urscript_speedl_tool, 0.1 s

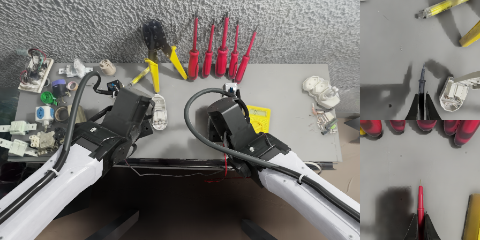R 100 601 147, -6 85 53, 100 4 4, 9. L -138 578 137, -2 91 41, 95 -11 30, 8. Camera 622, -3 97 23, 100 3 0

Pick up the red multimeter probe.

speedl(in_tool([-0.022, 0.003, 0.044, -0.05, 0.05, 0.01]), a=5) # right
rq_move(255) # right
speedl(in_tool([-0.034, 0.009, 0.078, 0.42, 0.37, -0.15]), a=5) # left
rq_move(255) # left
